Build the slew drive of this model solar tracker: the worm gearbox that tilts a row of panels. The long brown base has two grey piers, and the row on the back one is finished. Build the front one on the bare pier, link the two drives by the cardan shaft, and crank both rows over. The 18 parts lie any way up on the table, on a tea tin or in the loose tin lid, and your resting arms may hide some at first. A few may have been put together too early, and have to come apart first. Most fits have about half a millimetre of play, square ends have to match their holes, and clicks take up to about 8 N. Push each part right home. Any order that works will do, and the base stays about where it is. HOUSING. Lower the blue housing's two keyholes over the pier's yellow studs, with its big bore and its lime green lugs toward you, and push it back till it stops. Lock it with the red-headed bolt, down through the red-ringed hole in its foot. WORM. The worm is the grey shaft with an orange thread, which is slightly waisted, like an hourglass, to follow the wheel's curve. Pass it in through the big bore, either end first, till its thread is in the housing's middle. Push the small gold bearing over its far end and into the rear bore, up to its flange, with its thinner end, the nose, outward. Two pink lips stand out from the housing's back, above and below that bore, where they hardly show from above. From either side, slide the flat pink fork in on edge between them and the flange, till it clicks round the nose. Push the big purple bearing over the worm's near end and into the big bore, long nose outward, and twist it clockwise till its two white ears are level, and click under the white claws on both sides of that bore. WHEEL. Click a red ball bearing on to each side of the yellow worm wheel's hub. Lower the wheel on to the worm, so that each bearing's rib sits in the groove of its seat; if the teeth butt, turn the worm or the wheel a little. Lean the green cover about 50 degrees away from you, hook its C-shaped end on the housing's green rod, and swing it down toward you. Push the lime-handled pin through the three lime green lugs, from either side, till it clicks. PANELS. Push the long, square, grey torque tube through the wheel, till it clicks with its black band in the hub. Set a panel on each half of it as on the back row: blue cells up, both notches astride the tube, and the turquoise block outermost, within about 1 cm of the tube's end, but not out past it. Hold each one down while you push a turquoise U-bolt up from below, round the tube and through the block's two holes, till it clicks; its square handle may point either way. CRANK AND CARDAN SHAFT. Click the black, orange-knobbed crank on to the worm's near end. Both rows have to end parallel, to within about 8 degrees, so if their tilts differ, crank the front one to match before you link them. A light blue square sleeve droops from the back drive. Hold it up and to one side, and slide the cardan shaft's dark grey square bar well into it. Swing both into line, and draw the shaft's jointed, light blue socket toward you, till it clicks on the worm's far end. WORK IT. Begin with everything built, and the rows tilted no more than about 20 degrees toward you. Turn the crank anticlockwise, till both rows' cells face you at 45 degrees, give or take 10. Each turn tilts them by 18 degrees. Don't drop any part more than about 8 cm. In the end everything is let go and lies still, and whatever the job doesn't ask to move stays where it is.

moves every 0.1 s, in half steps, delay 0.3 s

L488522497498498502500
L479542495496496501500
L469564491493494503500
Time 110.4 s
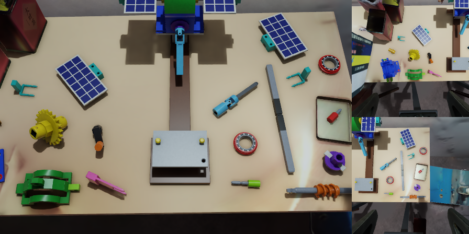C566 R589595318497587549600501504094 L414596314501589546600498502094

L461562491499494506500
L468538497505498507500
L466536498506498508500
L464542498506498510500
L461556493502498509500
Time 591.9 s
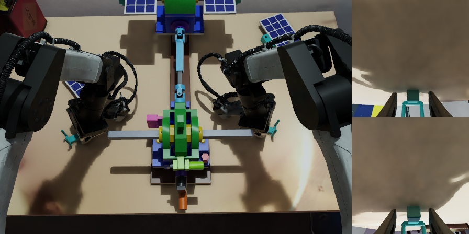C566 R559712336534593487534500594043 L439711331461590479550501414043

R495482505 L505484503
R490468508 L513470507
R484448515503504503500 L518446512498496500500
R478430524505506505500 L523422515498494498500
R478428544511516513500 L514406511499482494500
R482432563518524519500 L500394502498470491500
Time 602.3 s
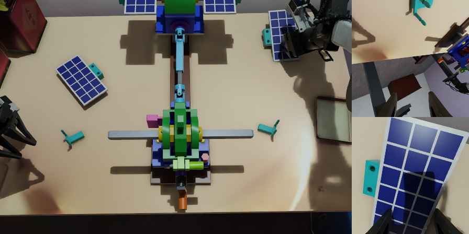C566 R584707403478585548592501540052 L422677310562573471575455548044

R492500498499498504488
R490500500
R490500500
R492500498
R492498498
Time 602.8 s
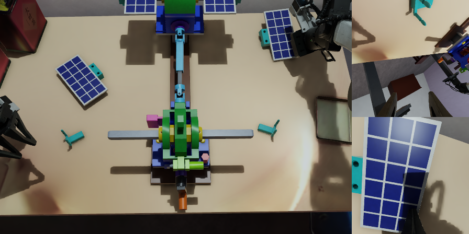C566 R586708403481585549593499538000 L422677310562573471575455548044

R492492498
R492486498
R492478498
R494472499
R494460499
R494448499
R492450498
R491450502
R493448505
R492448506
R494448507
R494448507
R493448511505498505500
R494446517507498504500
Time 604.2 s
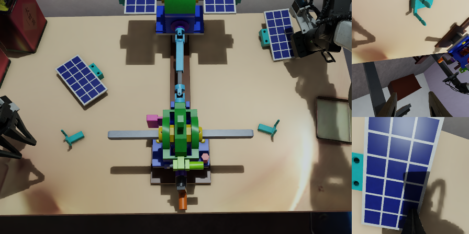C566 R586708401481586547593500538000 L422677310562573471575455548044

R496444526512498503500
R497442532514498503500
R498442536516498502500
R497442538518498502500
R499444541518498502500
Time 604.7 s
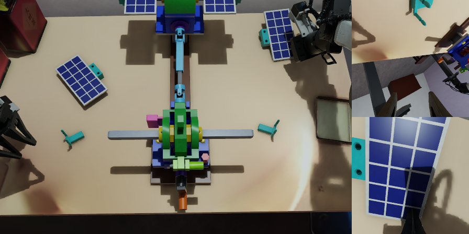C566 R586709397481589541593503538000 L422677310562573471575455548044

R498454536516498502500
R498474528514498501500
R498488520510500502500
R499494514508500502500
R498496510
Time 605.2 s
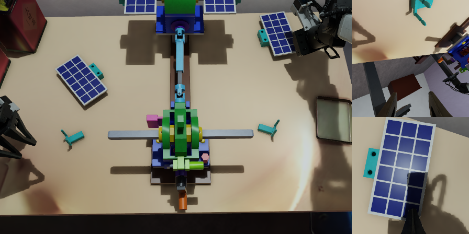C566 R586704399480588544593502538000 L422677310562573471575455548044

R501498506
hold
hold
hold
R495500493498504500540
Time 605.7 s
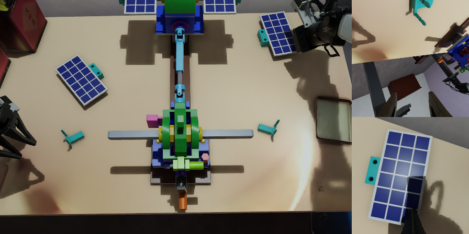C566 R585702402479586547592501538000 L422677310562573471575455548044

R492498488498508500540
R490496481498512502540
R487494477496514499540
R486494478496514499540
R488496479497516497528
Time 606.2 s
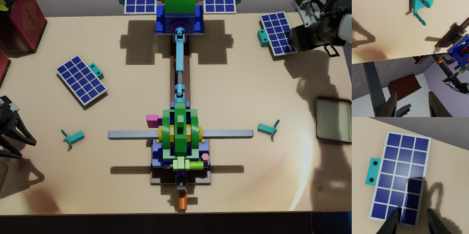C566 R585702401479585548593502537043 L422677310562573471575455548044

R493498478497518495512
R495500476497518495500
R499502479497518495500
R498500481497518495500
R502502484497516493500
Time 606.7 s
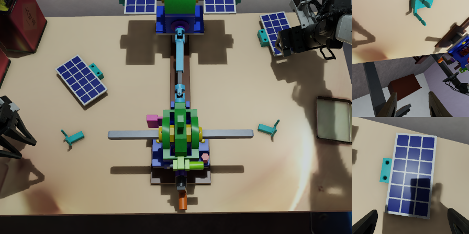C566 R581699398479585548595505532094 L422677310562573471575455548044

R501502480495516493500
R501502480495516493500
R501504480495514495500
R504506484495512493500
R509508488497510493500
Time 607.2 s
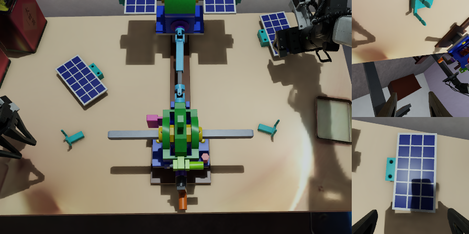C566 R579697396482585549596505526094 L422677310562573471575455548044

R509510486495508493500
R509512486495508493500
R509510488495506493500
R509508490497506493500
R506506493
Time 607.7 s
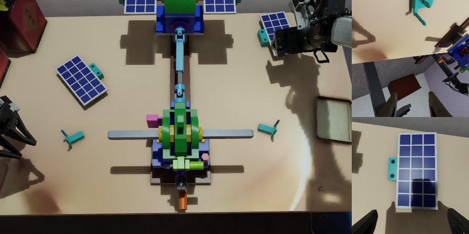C566 R579697395483585550597506523094 L422677310562573471575455548044

R503502497
hold
hold
hold
hold
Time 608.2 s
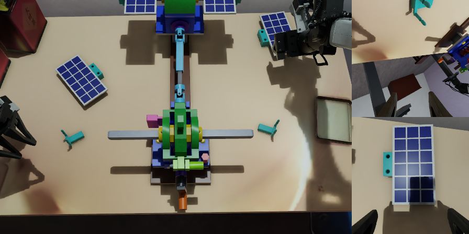C566 R580698393488586549598503520094 L422677310562573471575455548044

R499506506
R497512512
R498516518500498498500
R499522522
R498534518
R499556504492498498500
R499576494486498497500
R499586487484498496500
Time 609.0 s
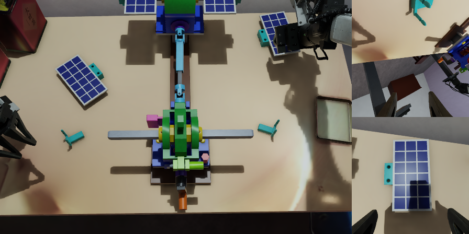C566 R580693398488584554598501520094 L422677310562573471575455548044

R496590489484498498500
R496588491484498498500
R496582489484498498500
R497580485484498498500
R498578481484500498500
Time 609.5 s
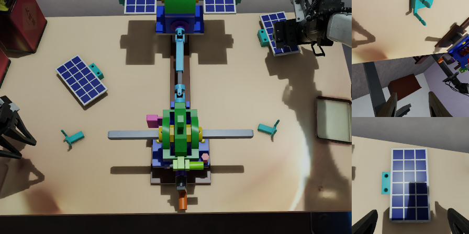C566 R580696402489583555598500520094 L422677310562573471575455548044

R498580483486500499500
R498578481484500500500
R498580481484498500500
R498578483485500501500
R498578481485500501500
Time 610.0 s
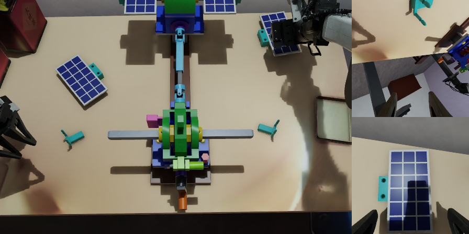C566 R579699404490583555598499520094 L422677310562573471575455548044

R499576477484500500500
R498572475484500500500
R498568473484498500500
R498566473485500501500
R498566473485500501500
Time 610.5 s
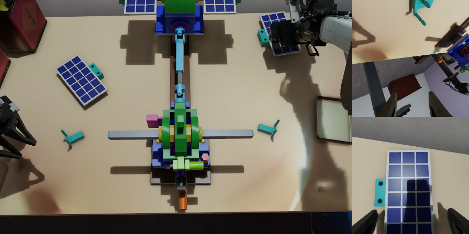C566 R579701406490583555598499520094 L422677310562573471575455548044

R498566475485500501500
R498560475485498501500
R499546479490500500500
R499522487494500501500
hold
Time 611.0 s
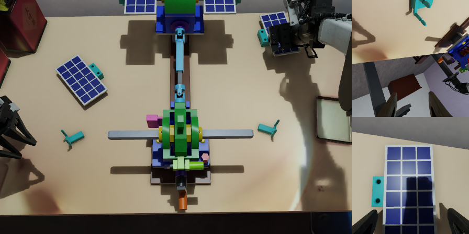C566 R579705405489584553598500520094 L422677310562573471575455548044

hold
hold
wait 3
R500498502500500500460
R500498502500500500460
R500498500500500500460
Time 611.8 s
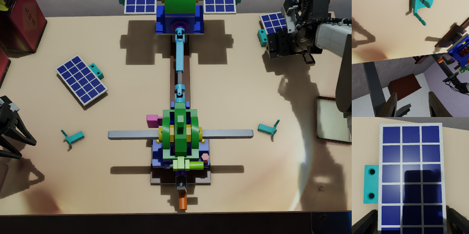C566 R579710402489586549598501520094 L422677310562573471575455548044

R500500500500500500460
R502500502502500500460
hold
hold
hold
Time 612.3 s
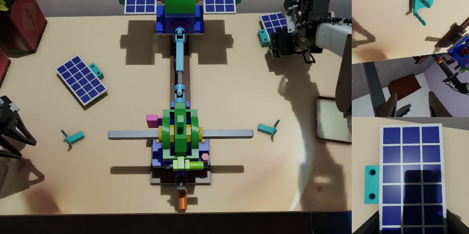C566 R579709402489587549598501520078 L422677310562573471575455548044

hold
R500484502
R500470502
R500446500
R500420498
R498412471500506500490
R495404448500512500490
R496406456504512501490
R495412466512516501490
R496424464516518500490
R496434444515520499490
R498438471515516499490
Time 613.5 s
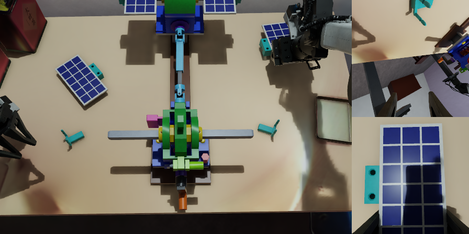C566 R578704390490590542599503516078 L422677310562573471575455548044

R499432479518516500490
R500430473521518499490
R500432447516520500490
R500436471516516500490
R499440475517518498490
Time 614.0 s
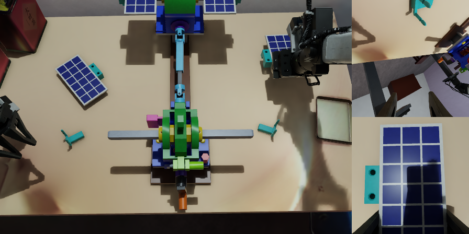C566 R577702377494591542600504506078 L422677310562573471575455548044

R499442467519520498490
R499444440515522499490
R500446463515516499490
R501446469517518498490
R502446464519520498490
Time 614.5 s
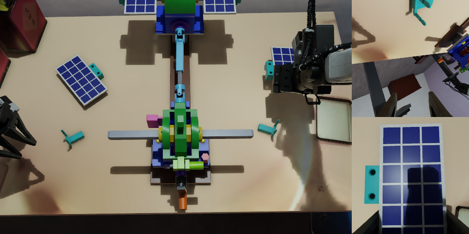C566 R575699362498591542600504496078 L422677310562573471575455548044

R502450439515520499490
R501452433515522499490
R502452437517524498490
R503454458517520498490
R504458464517518498490
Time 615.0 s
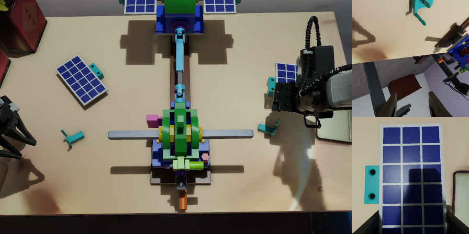C566 R574696348502591542599504487078 L422677310562573471575455548044

R506460466517518498490
R505462458516518500490
R505464460515518499490
R506466466515516499490
R507468469515516497490
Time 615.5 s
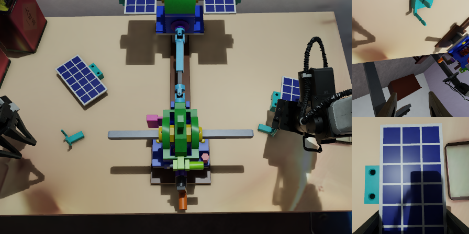C566 R573694335506590544597505478078 L422677310562573471575455548044

R507476469515516497490
R509482471513514497490
R508482481513512497490
R510484490513510497490
R509486498515508497490
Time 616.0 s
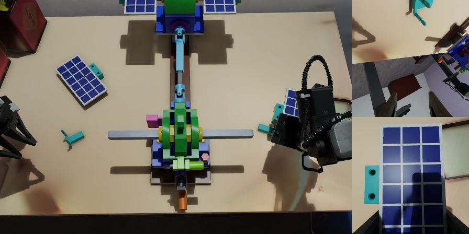C566 R572692325508589544596506471078 L422677310562573471575455548044

R508490500513508497490
R509492498511506496490
R509500498509506496490
R512508492507506495490
R510512490505504495490
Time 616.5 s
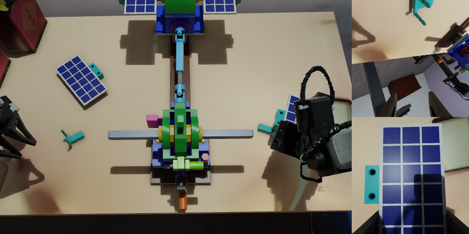C566 R572693322509588547594507468078 L422677310562573471575455548044

R510506490503504495490
R509498496505504495490
R511494498505504495490
R511494496503502495490
R512496494503502495490
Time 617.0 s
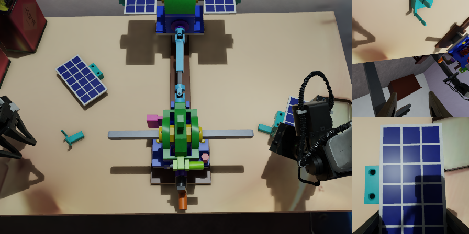C566 R572695322510587548594508467078 L422677310562573471575455548044

R512496492503502495490
R510496494
R507496497
R503494503
R502494502
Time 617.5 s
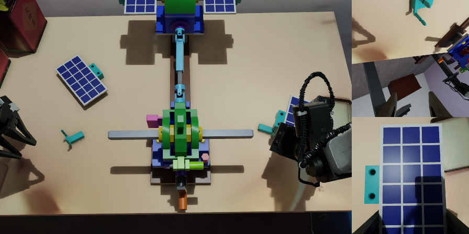C566 R573695322511587549594508466078 L422677310562573471575455548044

R500496502
R500496502
R499496504
R500496502
R499496504
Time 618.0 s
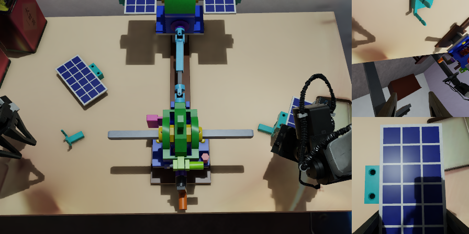C566 R574695321512586549594507465078 L422677310562573471575455548044

R500496502
R500496502
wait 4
R498506500
R498510502
R498512502
R498516498
R499520496
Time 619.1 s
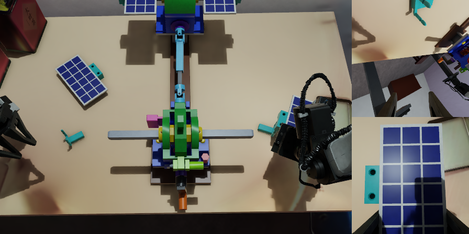C566 R574694322512586550594507465078 L422677310562573471575455548044

R499522494
R500522492494500499490
R500520492494500499490
R500518492
R499518494
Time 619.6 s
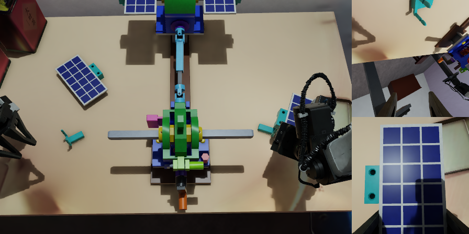C566 R573694323512585552594508466078 L422677310562573471575455548044

R499518494
R499516496
R498508502
R499502506
R498500508
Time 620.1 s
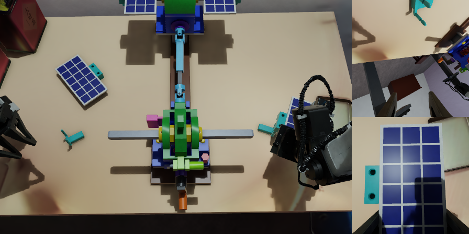C566 R574697321512586549594507465078 L422677310562573471575455548044

R499502506
R499502506
R499500506
R499500504
R500502502
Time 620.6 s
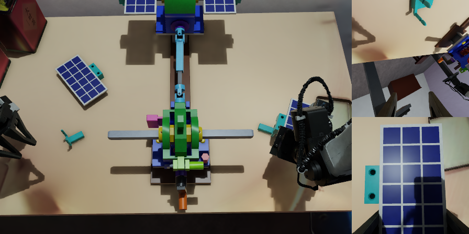C566 R574698321512586549594506466078 L422677310562573471575455548044

R500506500
R500508500
R500510500
R500512502
R502510502
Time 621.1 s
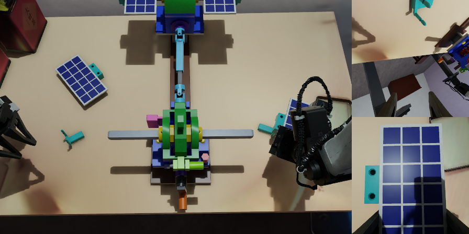C566 R573698321512586549594506466078 L422677310562573471575455548044

R502506502
R501502504
hold
hold
hold
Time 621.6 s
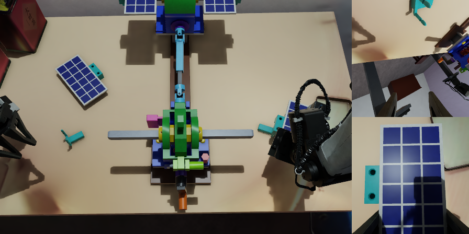C566 R573700321512586549594506466078 L422677310562573471575455548044

hold
R502502498
R500506498
R501508496
R501510496
R501510494498500500490
R502510490
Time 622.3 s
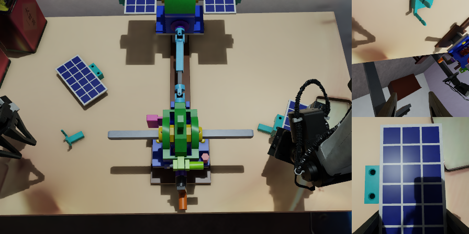C566 R573701322512586549594506466078 L422677310562573471575455548044

R503512486494500499490
R502514480492500498490
R503516478490500498490
R503518476490500498490
R503518476488500499490
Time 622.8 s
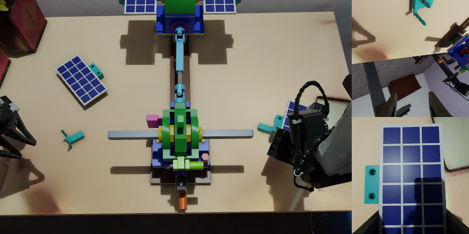C566 R573702322512586550594507466078 L422677310562573471575455548044

R504518474488500499490
R503518476488500499490
R503520478490500500490
R502520482490500500490
R502520484492500500490
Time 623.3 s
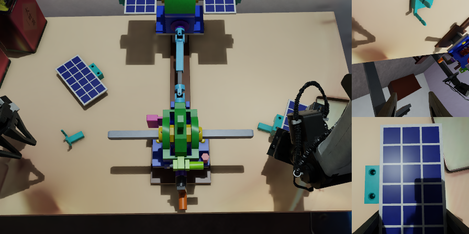C566 R573702322512585551594507466078 L422677310562573471575455548044

R502520484492500500490
R502520482492500500490
R502520480490500500490
R502520480490500500490
R502518480488500499490
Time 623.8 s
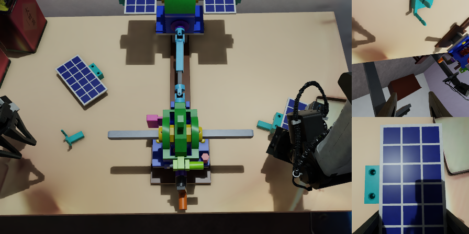C566 R573702324512584553594508466078 L422677310562573471575455548044

R503518478488500499490
R503518476488500499490
R504518474488500499490
R504518474488500499490
R504516474488500499490
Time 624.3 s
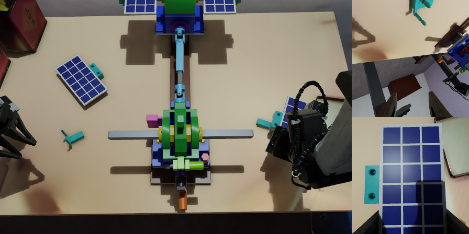C566 R573703325512583554594509466078 L422677310562573471575455548044

R503516476488500499490
R505516479488500497490
R503514478490498498490
R502514480490498498490
R502512480490498498490
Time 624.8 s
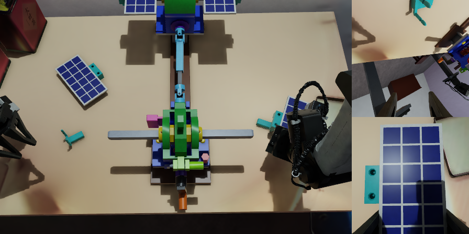C566 R573703325512583554593510465078 L422677310562573471575455548044

R501506486494498499490
hold
R497494503
R497494503
R497494503
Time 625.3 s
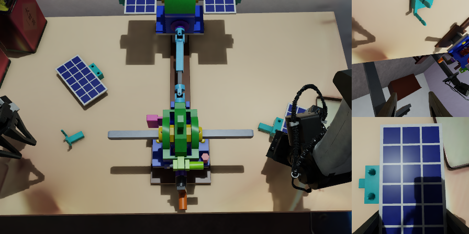C566 R574705322513586549593506465078 L422677310562573471575455548044

R497494503
R497494503
R498494502
R498496502
R497496503
R499494506
R499484506
R499474506
R498456508
R496438518505502503490
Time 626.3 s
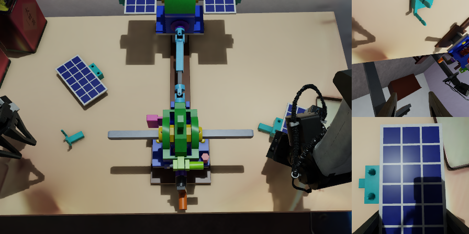C566 R574705321513586549594506465078 L422677310562573471575455548044

R492416533507504504490
R491406539507504504490
R490392545505504503490
R488378555503504503490
R489362549
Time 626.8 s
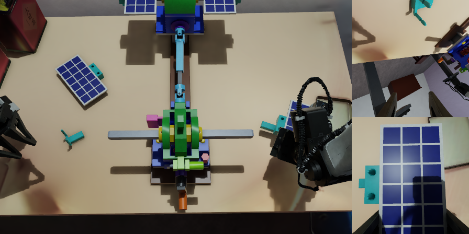C566 R574696320513587548594505466078 L422677310562573471575455548044

R492354537
R484356517498502502490
R474358506496500501490
R449366507496498501490
R432370511496498501490
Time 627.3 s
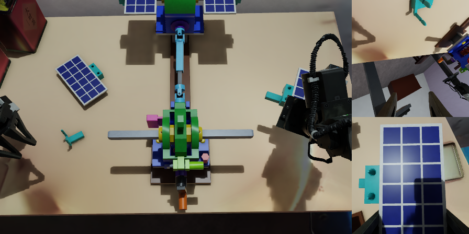C566 R572671328512585551594506467078 L422677310562573471575455548044

R412384517498498502490
R403396521500500500490
R409426520500502498490
R420452519499506496490
R430464519501508496490
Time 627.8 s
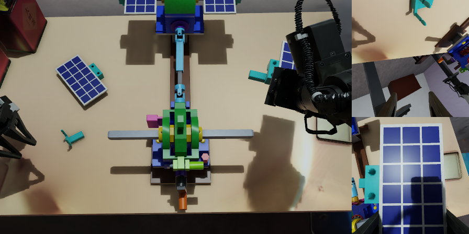C566 R557647330506587548597506477078 L422677310562573471575455548044

R454468522505512497490
R447468525510510500490
R439470525510510500490
R420470527512506501490
R436472531512508501490
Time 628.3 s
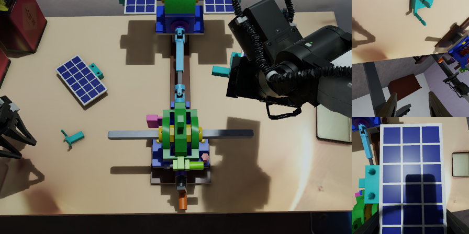C566 R540641329504590543599503483078 L422677310562573471575455548044

R437476527514508501490
R434480522512510501490
R417482520514506501490
R432482521514508501490
R437484516514508501490
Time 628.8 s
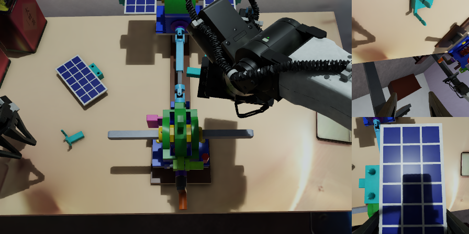C566 R527640329503590543599502487078 L422677310562573471575455548044

R433486514514508501490
R418488510514506501490
R432488511514508503490
R435492508514508503490
R435494506516508502490
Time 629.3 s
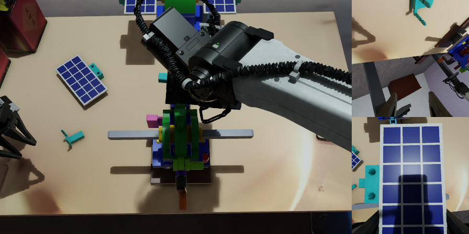C566 R512640326503590543600501492078 L422677310562573471575455548044

R420496502516506502490
R432494503516506504490
R434498500514508503490
R435498498516508504490
R424502493516508504490
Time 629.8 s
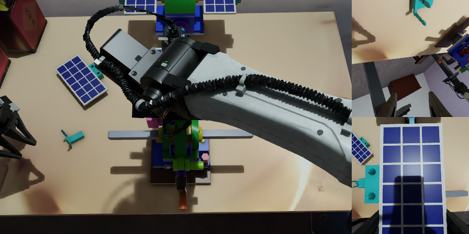C566 R498643321501590544600500498078 L422677310562573471575455548044

R418510481516504504490
R419514478516504504490
R439508490516508504490
R448508494515510505490
R452508495515510505490
